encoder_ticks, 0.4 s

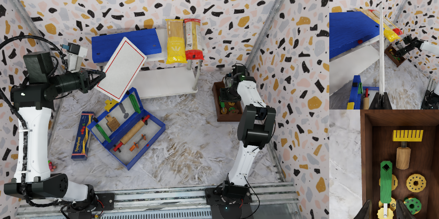R joints -10 120 99 -52 -6 -6, 469 -369 82, 31 5 -95, -4 -100 -7, 35. L joints 1 86 110 -57 51 3, 350 181 439, 54 -78 -33, -67 -63 39, 5. Camera -121 -12 949, 53 -3 -85, -5 -100 0
1932,3413,3172,1459,1979,1977,35,2058,3024,3304,1395,2633,2078,5

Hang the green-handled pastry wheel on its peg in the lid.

1930,3421,3182,1461,1981,1972,35,2058,3024,3304,1395,2633,2078,0
